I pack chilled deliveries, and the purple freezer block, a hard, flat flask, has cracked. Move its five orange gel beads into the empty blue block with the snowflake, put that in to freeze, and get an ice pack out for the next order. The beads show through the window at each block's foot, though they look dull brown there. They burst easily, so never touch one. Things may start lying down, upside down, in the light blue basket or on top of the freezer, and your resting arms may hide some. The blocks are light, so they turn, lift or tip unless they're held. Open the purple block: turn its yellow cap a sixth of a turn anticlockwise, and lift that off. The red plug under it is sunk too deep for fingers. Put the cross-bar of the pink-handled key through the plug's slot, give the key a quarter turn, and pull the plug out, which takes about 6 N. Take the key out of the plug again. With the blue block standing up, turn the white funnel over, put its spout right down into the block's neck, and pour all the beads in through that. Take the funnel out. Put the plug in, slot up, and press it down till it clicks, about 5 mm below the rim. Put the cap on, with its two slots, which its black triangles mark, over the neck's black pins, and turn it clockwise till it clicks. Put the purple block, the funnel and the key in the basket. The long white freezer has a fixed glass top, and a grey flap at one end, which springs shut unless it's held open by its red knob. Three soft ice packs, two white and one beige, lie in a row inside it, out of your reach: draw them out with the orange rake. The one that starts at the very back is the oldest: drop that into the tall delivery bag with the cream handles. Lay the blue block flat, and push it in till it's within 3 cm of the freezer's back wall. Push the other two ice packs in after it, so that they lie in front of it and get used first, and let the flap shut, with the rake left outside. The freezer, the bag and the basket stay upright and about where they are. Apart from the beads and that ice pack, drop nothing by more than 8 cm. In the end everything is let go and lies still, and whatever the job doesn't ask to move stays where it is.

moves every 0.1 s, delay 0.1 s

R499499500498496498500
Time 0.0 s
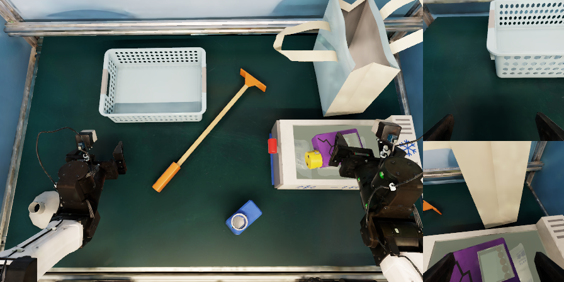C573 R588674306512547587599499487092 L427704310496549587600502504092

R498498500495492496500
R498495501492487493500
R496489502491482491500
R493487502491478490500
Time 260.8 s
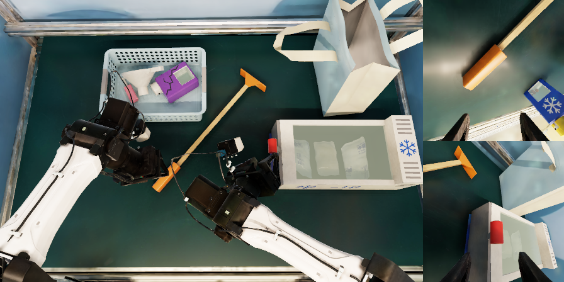C573 R534681295547545576570428499054 L467693286537592490593464512056

L494494501523521508500
L497495502523521508500
L499497503523521508500
L500497505523521507500
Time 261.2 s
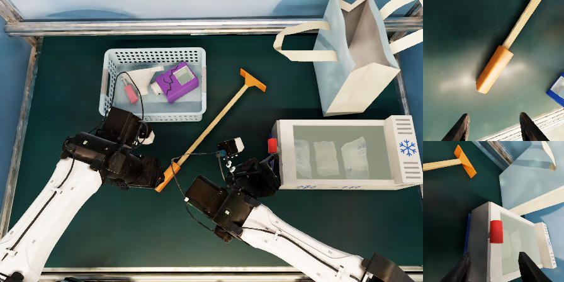C573 R534681295547545576570428499054 L464694284526596498595474486056

L501499505523521506500
L503500506523522505500
L504501505522523503500
L506501505522524502500
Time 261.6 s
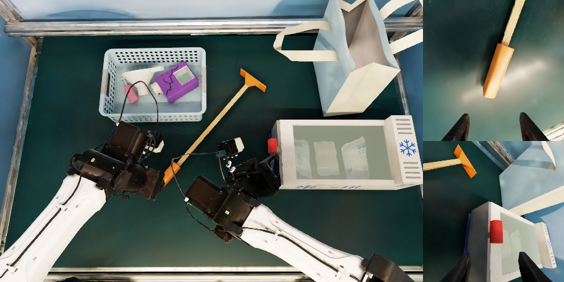C573 R534681295547545576569428499054 L464698283519598508591485461056

L507502506521522500500
L508501508519518499500
L509499510517514498500
L509496511514509497500
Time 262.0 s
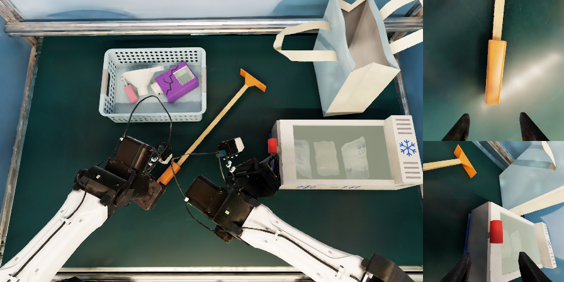C573 R534681295547545576570428499054 L464704281518597515581494442056

L509495511511505497500
L508494510509502496500
L508496509507501496500
L507499506506501497500
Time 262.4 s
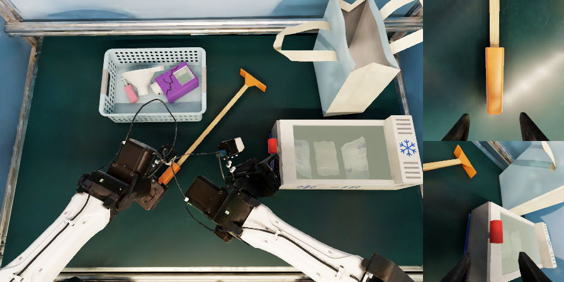C573 R534681295547545576570428499054 L465705283518596520577498437056

L506499505505501497500
L506499503504500497500
L505498503503500497500
L505496503503500497500
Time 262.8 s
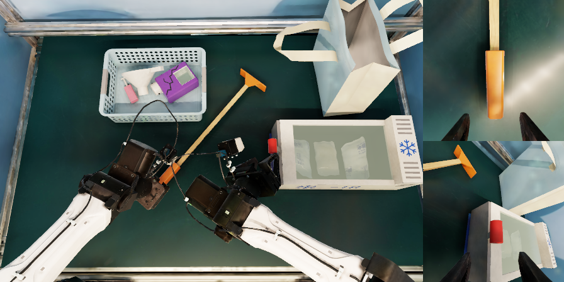C573 R534681295547545576570428499054 L465706284518596521577499436056

L505496503503500497500
L505495503503500497500
L505495503503499497500
L504495502503499497500
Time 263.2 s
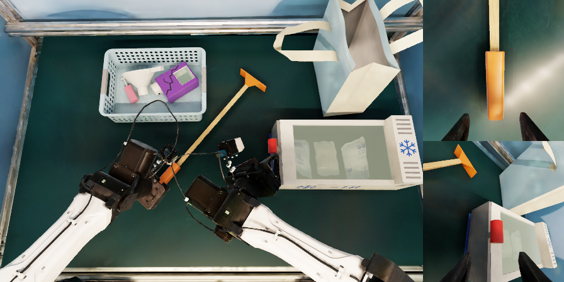C573 R534681295547545576570428499054 L465707284519596522576500436056

L503496501502499497500
L502495501502499498500
L502494501
L501495501
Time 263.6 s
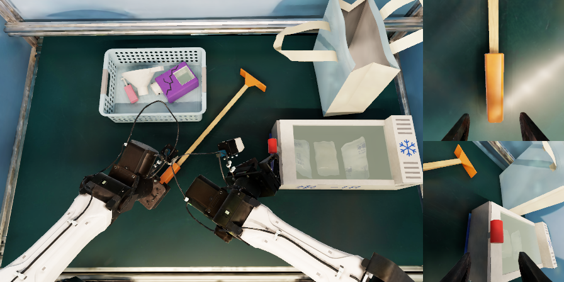C573 R534681295547545576570428499054 L466707284519595523577500436056

L501497500
hold
hold
hold
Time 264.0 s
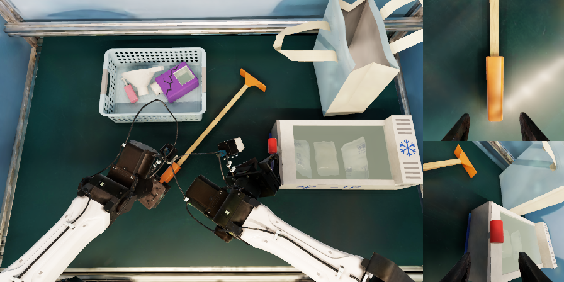C573 R534681295547545576570428499054 L466705285520595525577500436056

hold
R501498502501500501500 L503507503499499500500
R503496504502500502500 L506514508499497500500
R507499509502499502500 L508523510
R509499513503499503500 L508531511
R507500517502498504500 L505527510
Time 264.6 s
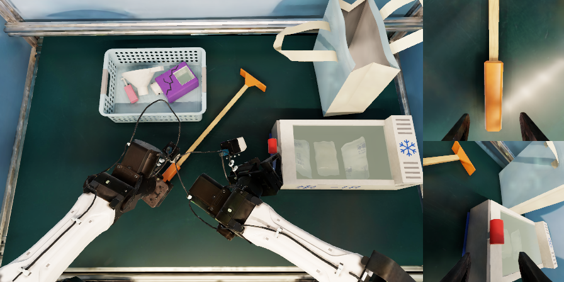C573 R537683296549545575569427499054 L468709286521595524578499437056

R503500520502497506500 L504520509
R500499521502496506500 L503511508
R500499520503496505500 L502507506
R497495517503496504500 L499507502500501501500
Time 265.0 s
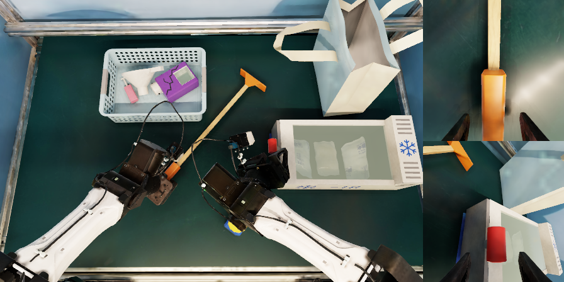C573 R541688300549547573569428500054 L469713288521595524578499438056

R495492514504497504500 L498508500499502502500
R493489510504497504500 L498508499499502502500
R494490507504498503500 L497507500499502502500
R497490505504499502500 L497507500499502502460
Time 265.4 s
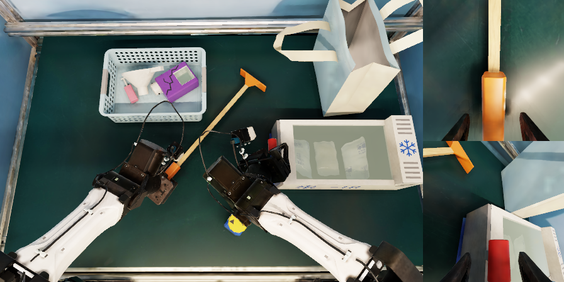C573 R542689303547547574570428501054 L470714288521594525578499438056

R499490504504499500500 L498507500499502502460
R499490503504500500500 L498507500499501502462
R499490503504500500500 L498506500499501502479
R498489504504500501460 L498506500499500502479
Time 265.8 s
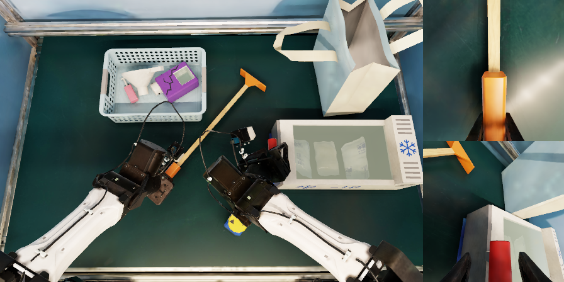C573 R542689303547547575570428501054 L470714288521594525578499437022

R498489504504500501460 L498506500499500502479
R498489503504500501465 L498506500
R496492503502499502481 L499506500
R496492503502498501481 L499506499
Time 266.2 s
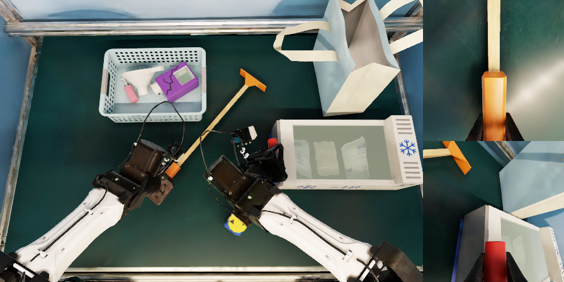C573 R542688304548546575569428499020 L470714288521594525578499437022

R496492503502499501481 L499506500
R496493503 L499495501
R496493503 L500483502500499500490
R497493503 L494474499500503500490
R497493503 L488466496499506501490
R497493503 L478465490500511502490
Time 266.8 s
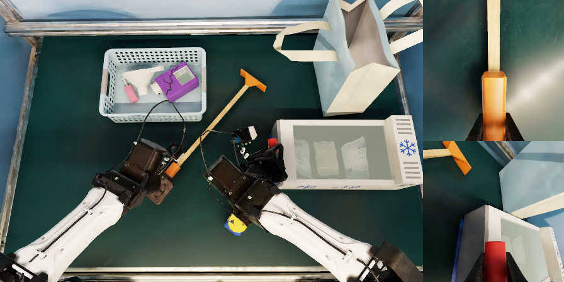C573 R542688304548546575569428499020 L469712287521595524577499436022

R497493503 L471465489501514502490
R497493503 L471466491502516501490
R497493503 L473468493502517501490
R496493503 L475472494502518500490
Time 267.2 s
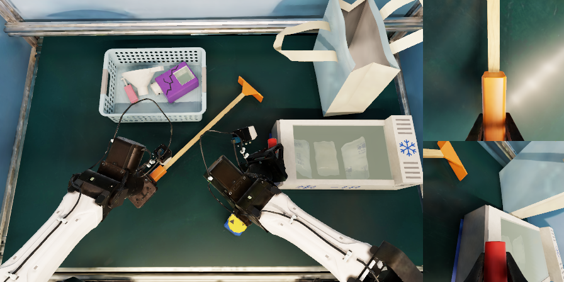C573 R542688304548546575569428499020 L459706284519596521570502429022

R497493503 L477472497502518500490
R497493503 L478473500502518499490
R497493503 L479475502502518498490
R497493503 L478478504501517499490
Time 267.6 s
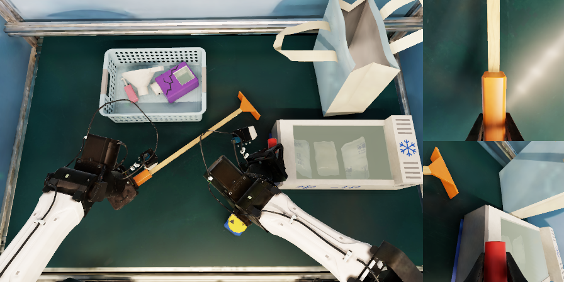C573 R542688304548546575569428499020 L449703283518597516559502419022

R497493503 L476480504500517500490
R498492503502499506490 L476482505500517499490
R499491503502498511490 L477485506499517499490
R502489503503498518490 L477487506498518498490
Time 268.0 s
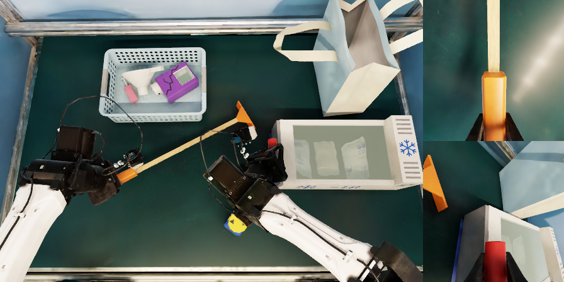C573 R542688304548546575570429499020 L439700285517598513548503412022

R505489503503499524490 L479487507498518497490
R507489502503499527490 L478488510499519496490
R508489502503499528490 L478489511499519496490
R509489502503499529490 L478491513499519496490
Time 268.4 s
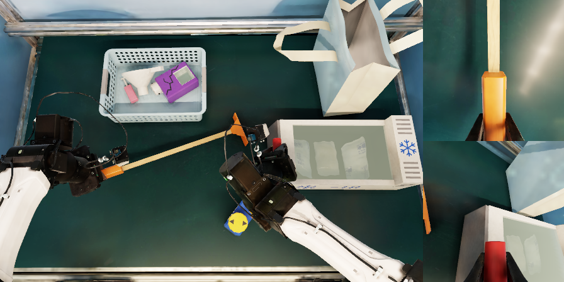C573 R545687304536556575585447500020 L430699288517598508535502406022

R510490502503499528490 L478492515498519496490
R510491502503500527490 L477494520500519496490
R510491502503500526490 L476496524501519496490
R508491502503500519490 L483496518501516496490
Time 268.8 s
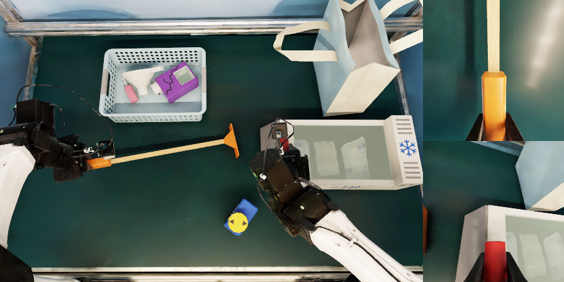C573 R548687303518563575596473500020 L421700296519598505519501402022

R509492502503500520490 L489499510499514496490
R510492502503500522490 L494501503497512496490
R511492502503500526490 L497499498496509497490
R511492502503501528490 L499497495496505497490
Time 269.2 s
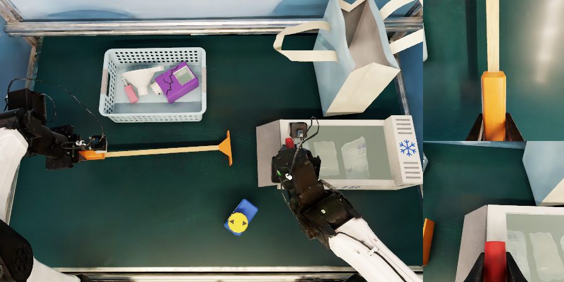C573 R550687303503566575600496500020 L416702302521598504507502400022

R511493502503501528490 L500493493497503498490
R511492502504501528490 L501492492497502498490
R511493502504501527490 L500492493497501498490
R511493502504501527490 L500492494497501498490
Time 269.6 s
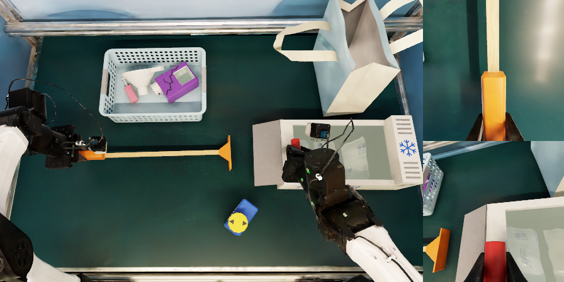C573 R553689303485565575597524500020 L416703302522598502504501400022

R511496502503502526490 L501493495
R511497502502502524490 L501495496
R510496502502503519490 L502498497
R510497502502503519490 L502499498
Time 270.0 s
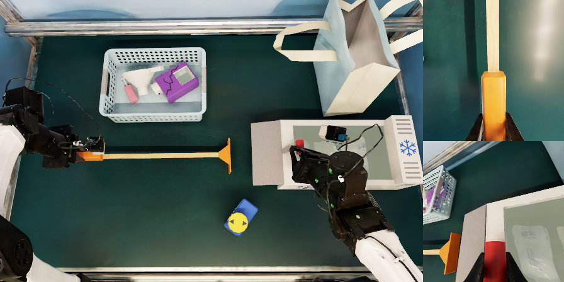C573 R555691303469559574589546500020 L415701300523597500503499400022

R510497503503503520490
R510497504503503520490 L501500502
R511497505503504517490 L501500502
R511497505503504515490 L501500502
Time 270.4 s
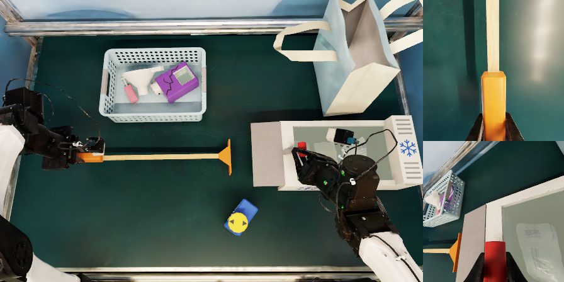C573 R557692302459554574580560501020 L416701300523597499503498400022

R510496505503504511490 L501500501
R510495505503505507490 L502500501
R509494505503505505490
R509494505503505504490
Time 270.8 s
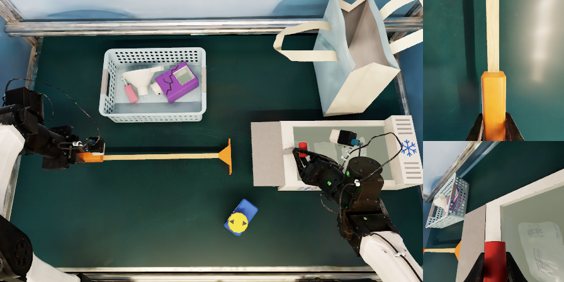C573 R557693302455550574575566501020 L416701300523597499503498400022

R509494505502505504490
R509494505502505504490
R509494505502505504490
R509494505502505504490
R509494505502505504490
R509494505502505504490 L508504510502500500490
R509494505502505504490 L516507519503501499490
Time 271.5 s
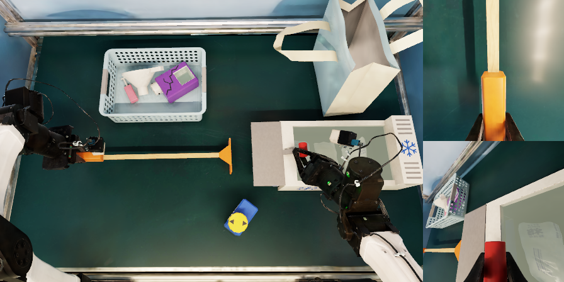C573 R557693302455550574575566501020 L416701300524597500503499400022

R509494505502505503490 L528510524503501498490
R509494505502505504490 L538511526502502497490
R509494505502505504490 L535507522502502497490
R509494505502505504490 L536505514501500497490
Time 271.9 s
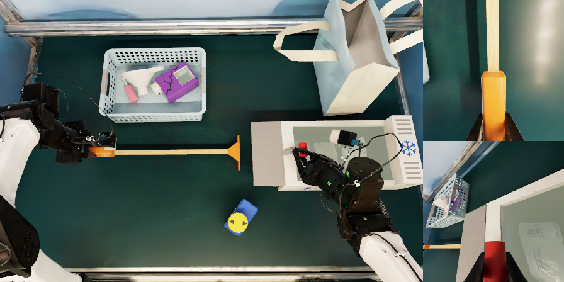C573 R557693302455550574575566501020 L424705305525597500501499400022

R509494505502505504490 L538504506
R509494505502505504490 L531503503500498498490
R509494505502505504490 L534502500
R509494505502505503490 L533499499500498497490
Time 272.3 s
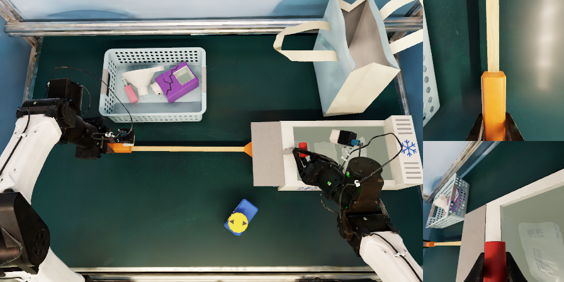C573 R557693302455550574575566501020 L434706308527596500499500400022

R509494505502505504490 L525499499
R509494506502505504490 L525498498
R509494505502505504490 L523497498
R509494505502505503490 L523497497
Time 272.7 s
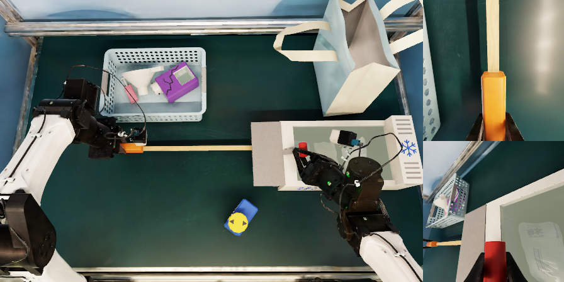C573 R557693302455550574575566501020 L442706308529596499500499400022

R509494505502505503490 L520497497501499498490
R509494505502505504490 L516496497
R509494505502505504490 L513495497501499498490
R509494505502505503490 L512495497502500498490
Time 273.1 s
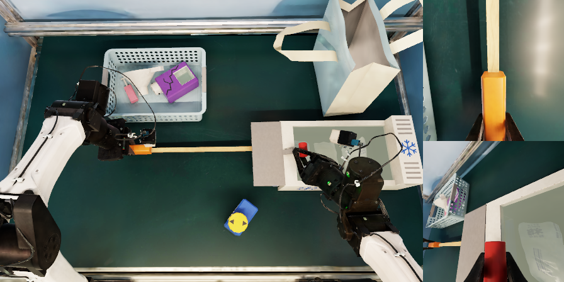C573 R557693302455550574575566501020 L447707307530595498501498400022

R509494505502505503490 L513494496502501498490
R509494505502505503490 L512494495502501497490
R509494505502505503490 L511493494502501497490
R509494505502505504490 L510492495503500497490
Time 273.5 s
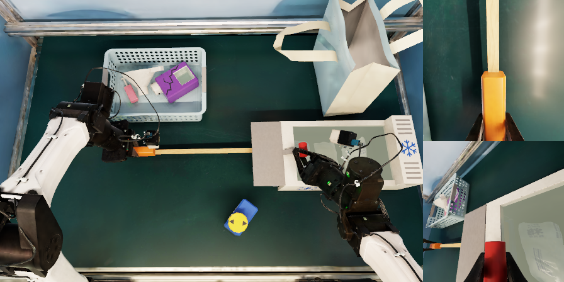C573 R557693302455550574575566501020 L450708306531595496501496400022

R509494505502505504490 L508490496504500498490
R509494505502505503490 L507489499504500499490
R509494505502505503490 L506489501504501499490
R509494505502505504490 L505490501504501499490
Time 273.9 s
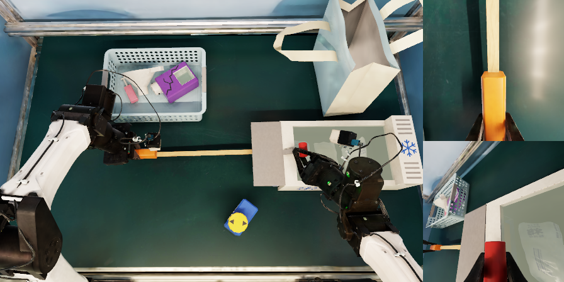C573 R557693302455550574575566501020 L451709304532595496501496400022

R509494505502505503490 L505490501504501499490
R509494505502505503490 L504490501504501499490
R509494505502505503490 L504491501503501499490
R509494505502505504490 L503495500
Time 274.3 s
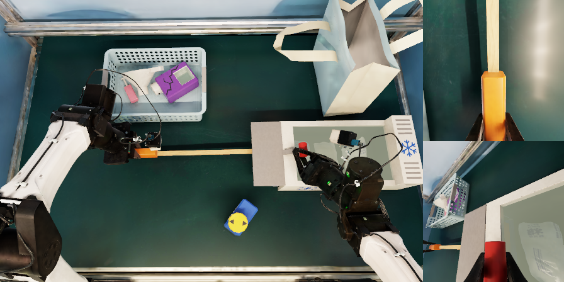C573 R557693302455550574575566501020 L451707305532595498500498400022

R509494505502505504490
R509494505502505503490
R509494505502505503490
R509494505502505504490
R509494505502505504490 L504501500
R509494505502505503490 L508501500501499500490
R509494505502505503490 L516502499501499499490
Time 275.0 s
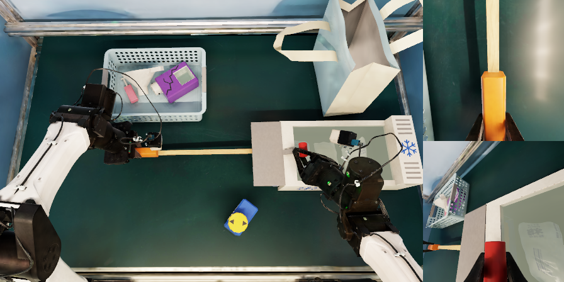C573 R557693302455550574575566501020 L452706305533594499500499400022

R509494505502505503490 L521501499
R509494505502505503490 L525500501500499499490
R509494505502505503490 L527499503
R509494505502505503490 L527499503
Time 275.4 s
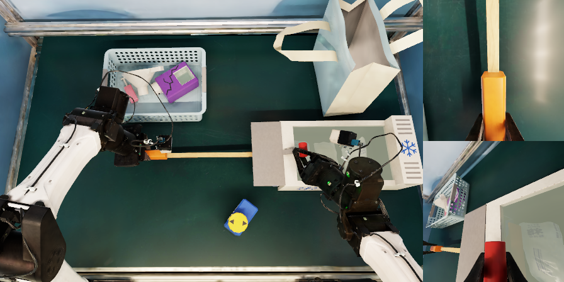C573 R557693302455550574575566501020 L459707303533594498499498400022

R509494505502505503490 L525498505501498498490
R509494505502505503490 L519498507
R509494505502505503490 L516499508
R509494505502505503490 L514499509
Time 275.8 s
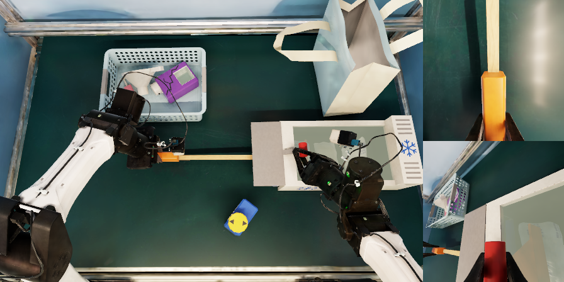C573 R557693302455550574575566501020 L467707302534594498499498400022

R509494505502505503490 L514499509
R509494505502505503490 L513499509
R509494505502505503490 L511500510
R509494505502505503490 L509501510501499501490
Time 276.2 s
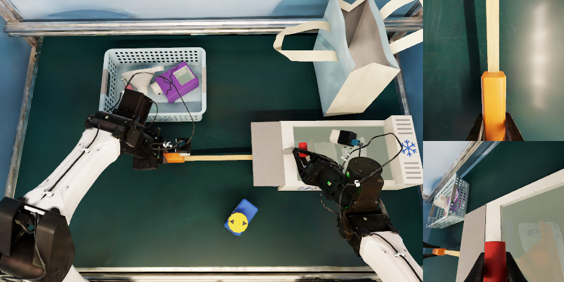C573 R557693302455550574575566501020 L470706301535594497499497400022

R509494505502505503490 L510501510
R509494505502505503490 L511501510
R509494505502505503490 L508503509
R509494505502505503490 L505504509
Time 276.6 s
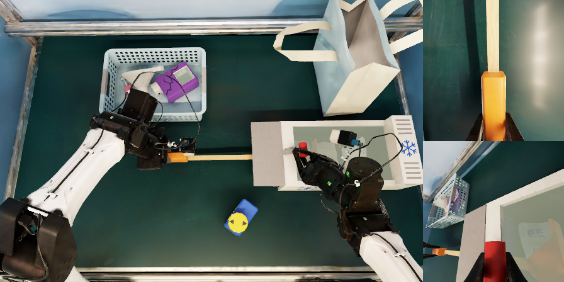C573 R557693302455550574575566501020 L473706301534594498499498400022

R509494505502505503490 L502504509
R509494505502505503490 L502504509
R509494505502505503490 L502504509
R509494505502505503490 L502504509
R509494505502505503490 L501504507
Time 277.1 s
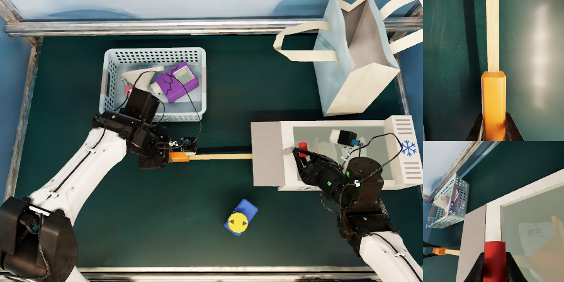C573 R557693302455550574575566501020 L474706302534594498500498400022

R509494505502505503490 L500503504
R509494505502505503490 L500502502
R509494505502505503490 L499500502
R509494505502505503490
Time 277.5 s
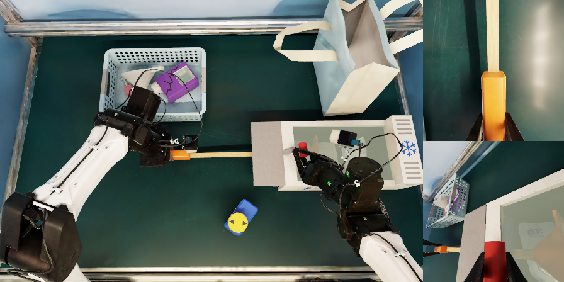C573 R557693302455550574575566501020 L474707303534594498500498400022

R509494505502505503490
R509494505502505503490
R509494505502505503490
R509494505502505503490 L498501497499500503490
R509494505502505503490 L497502494497500506490
R509494505502505503490 L498502494498500508490
R509494506502505503490 L499502494498500510490
R509494505502505503490 L498503493498500510490
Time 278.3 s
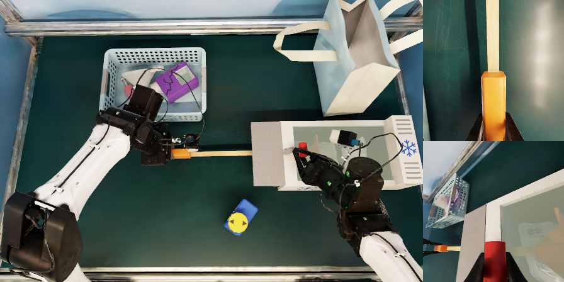C573 R557693302455550574575566501020 L475706304532595499500499400022

R509494505502505503490 L497503494498499510490
R509494505502505503490 L496503498499499507490
R509494505502505503490 L497502501501499504490
R509494505502505503490 L489502496499500503490
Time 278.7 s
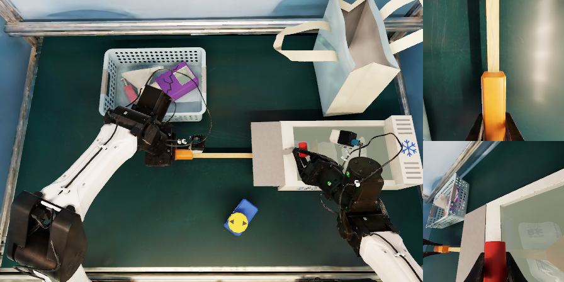C573 R557693302455550574575566501020 L476706303527596499500499400022

R509494505502505503490 L481503491498500504490
R509494505502505503490 L473503490498501504490
R509494505502505503490 L467502489498501504490
R509494505502505503490 L455499490498501504490
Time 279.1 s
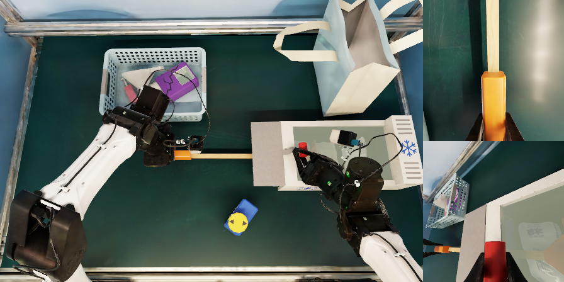C573 R557693302455550574575566501020 L474707303527596498499498400022

R509494505502505503490 L447496489499501505490
R509494505502505503490 L452495489499501506490
R509494505502505503490 L451494487499501506490
R509494505502505503490 L451494487499502506490
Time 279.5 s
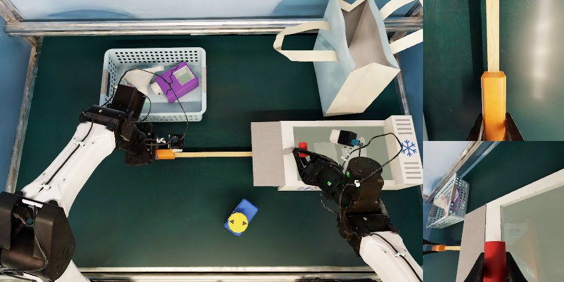C573 R557693302455550574575566501020 L462708304527596498501497400022

R509494505502505503490 L452495485498503506490
R509494505502505503490 L449494485498503506490
R509494505502505503490 L449495485498503506490
R509494505502505503490 L453495484498503506490
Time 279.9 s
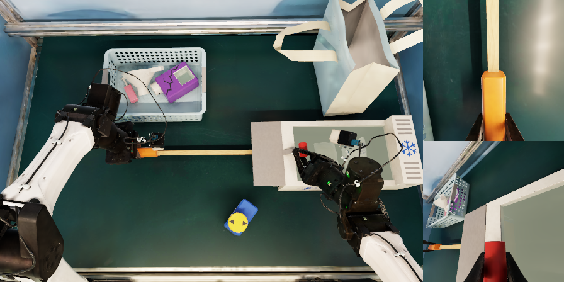C573 R557693302455550574575566501020 L450707305526597499501498400022

R509494505502505503490 L452495485497503505490
R509494505502505503490 L452494487498503505490
R509494505502505503490 L454494488497503505490
R509494505502505503490 L453489487498503505490
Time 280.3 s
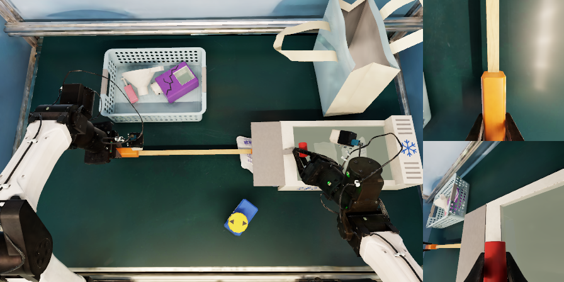C573 R557693302455550574575566501020 L436707305525597499502499400022

R509494505502505503490 L453485485499502506490
R509494505502505503490 L458486483499502506490
R509494505502505503490 L461484473497500507490
R509494506502505503490 L463481465496499508490
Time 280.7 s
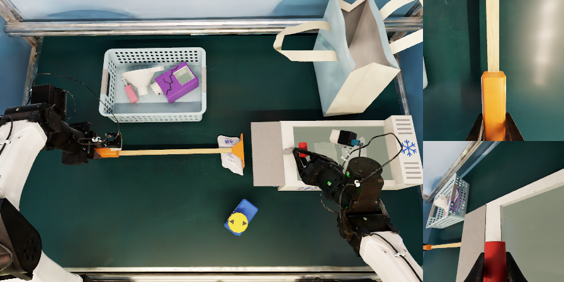C573 R557693302455550574575566501020 L424705304523597500503499400022

R509494505502505503490 L465481460495498508490
R509494505502505503490 L465480456494496508490
R509494505502505503490 L466481453493495508490
R509494505502505503490 L471482456493495508490
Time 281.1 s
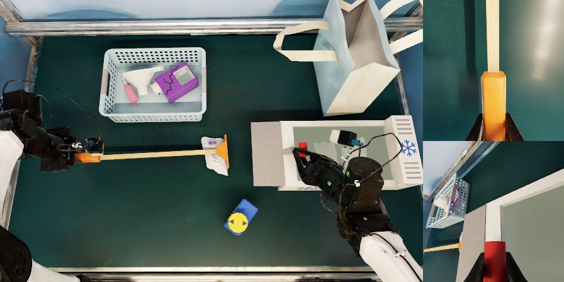C573 R557693302455550574575566501020 L413700298518598502508501400022

R509494505502505503490 L470480456493495508490
R509494505502505503490 L470478456493495509490
R509494505502505503490 L474482459493495508490
R509494505502505503490 L474479462494495508490
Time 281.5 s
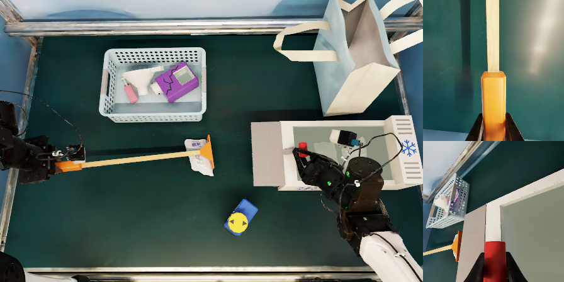C573 R557693302455550574575566501020 L403694291512599502516501401022

R509494505502505503490 L474477465495495508490
R509494505502505503490 L477480468495496507490
R509494505502505503490 L480481471496497507490
R509494506502505503490 L488485478496499506490
